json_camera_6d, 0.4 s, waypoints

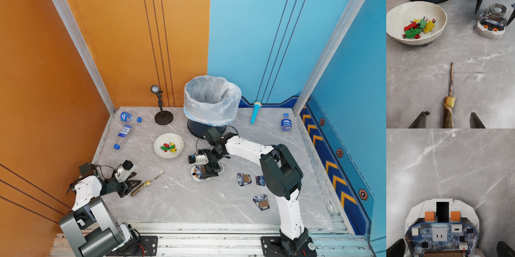R 41 194 932, -48 62 61, -24 -77 59, 92. L -246 217 837, 64 -4 76, 64 57 -51, 43. Camera 882, -1 -63 -77
{"right": {"position": [0.041, 0.194, 0.932], "rotation": [-0.842, -0.139, -0.522, -0.240, -0.769, 0.592], "gripper": 0.092}, "left": {"position": [-0.246, 0.217, 0.837], "rotation": [0.419, -0.818, -0.394, 0.640, 0.574, -0.511], "gripper": 0.043}}

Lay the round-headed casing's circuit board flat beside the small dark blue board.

{"right": {"position": [0.035, 0.202, 0.922], "rotation": [-0.818, -0.182, -0.545, -0.254, -0.736, 0.627], "gripper": 0.092}, "left": {"position": [-0.247, 0.212, 0.835], "rotation": [0.430, -0.808, -0.403, 0.634, 0.588, -0.502], "gripper": 0.044}}
